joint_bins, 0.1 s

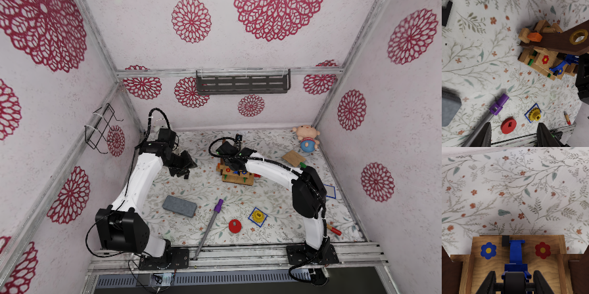R joints 46 117 98 -44 36 49, 409 -23 158, 69 -14 -71, -20 -98 0, 31. L joints -8 86 81 -66 25 -34, 310 189 223, 26 -46 -85, 29 -80 53, 41. Camera -133 65 891, 64 -1 -77, -3 -100 -1

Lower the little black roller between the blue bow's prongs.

128 128 126 129 128 128 0 128 128 128 128 128 128 105
